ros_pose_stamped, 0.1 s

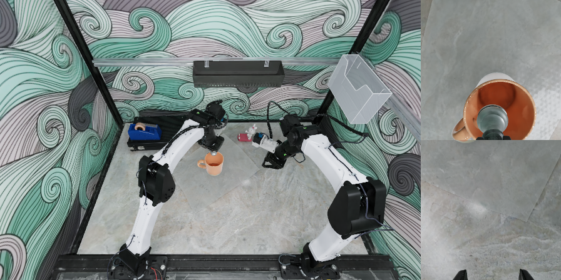R 346 -185 176, 21 36 -91, 85 -52 -1, 37. L 426 33 164, 25 -16 -96, -54 -84 0, 15. Camera -128 36 876, 64 1 -76, 0 -100 -1
right_pose: {position: {x: 0.3461, y: -0.1851, z: 0.1755}, orientation: {x: -0.853, y: -0.478, z: -0.181, w: 0.108}}
right_gripper: {position: 0.0371}
left_pose: {position: {x: 0.4265, y: 0.0330, z: 0.1638}, orientation: {x: 0.950, y: -0.276, z: 0.143, w: 0.040}}
left_gripper: {position: 0.0149}

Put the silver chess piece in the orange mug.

right_gripper: {position: 0.0377}
left_pose: {position: {x: 0.4237, y: 0.0306, z: 0.1531}, orientation: {x: 0.950, y: -0.275, z: 0.141, w: 0.038}}
left_gripper: {position: 0.0000}
